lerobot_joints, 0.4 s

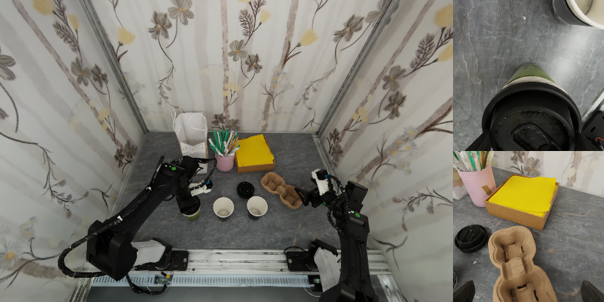R joints -26 42 32 -30 -48 -32, 253 -285 191, 78 45 -43, 50 -87 -1, 93. L joints -25 74 63 -75 4 40, 192 206 143, 3 -7 -100, -91 -42 0, 71. Camera -128 56 883, 63 -1 -78, 0 -100 1
{"right_j1.pos": -25.8, "right_j2.pos": 42.3, "right_j3.pos": 31.6, "right_j4.pos": -29.7, "right_j5.pos": -48.5, "right_j6.pos": -32.3, "right_grip.pos": 99, "left_j1.pos": -25.0, "left_j2.pos": 74.2, "left_j3.pos": 63.0, "left_j4.pos": -75.3, "left_j5.pos": 3.9, "left_j6.pos": 39.7, "left_grip.pos": 76}

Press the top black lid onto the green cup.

{"right_j1.pos": -25.8, "right_j2.pos": 42.3, "right_j3.pos": 31.6, "right_j4.pos": -29.7, "right_j5.pos": -48.5, "right_j6.pos": -32.3, "right_grip.pos": 100, "left_j1.pos": -25.0, "left_j2.pos": 73.6, "left_j3.pos": 61.1, "left_j4.pos": -73.8, "left_j5.pos": 3.8, "left_j6.pos": 39.6, "left_grip.pos": 72}
